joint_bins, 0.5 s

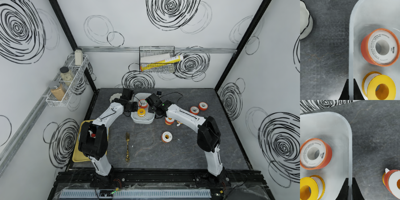R joints 45 119 104 -40 24 46, 420 26 151, 65 9 -76, -7 -98 -19, 5. L joints -16 100 78 -36 2 -14, 426 179 140, 51 -17 -84, -7 -98 16, 3. Camera -132 69 894, 64 -1 -77, 0 -100 1

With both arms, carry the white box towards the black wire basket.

112 155 138 152 113 108 0 130 163 141 150 123 122 0
